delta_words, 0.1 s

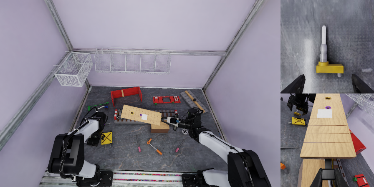R 156 685 354, -91 26 33, 20 -43 88, 20. L -317 827 273, -42 90 -7, 2 9 100, 74. Camera 859, 1 77 64, 100 -1 0

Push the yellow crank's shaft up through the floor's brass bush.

R right 0 tipaway 0 close 20 L left 7 down 14 away 1 tipnear 1 cw 1 open 1
